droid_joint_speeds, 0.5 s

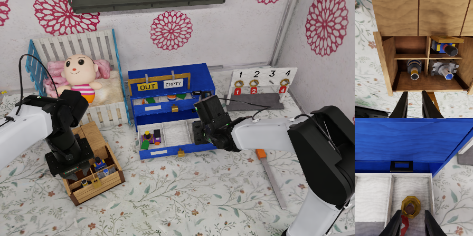R joints 24 97 50 -2 17 18, 402 -180 64, 70 -1 -72, -1 -100 0, 34. L joints -21 99 77 -69 1 -42, 285 191 103, 0 0 -100, 36 -93 0, 21. Camera -119 2 745, 65 -12 -76, -18 -98 0

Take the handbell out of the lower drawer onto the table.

[0.00, 0.07, 0.01, 0.06, 0.00, 0.00, 0.63, 0.00, 0.00, 0.00, 0.00, 0.00, 0.00, 0.77]
